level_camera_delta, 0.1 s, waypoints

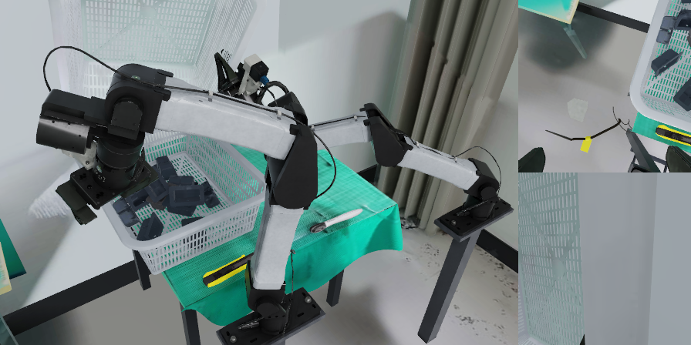R -80 387 932, -49 -76 42, 75 -11 66, 17. L -250 479 547, -38 88 27, 61 2 80, 92. Camera 781, 0 60 80, 100 0 0

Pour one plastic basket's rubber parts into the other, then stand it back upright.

R499503502496502499483 L499500500500500500500
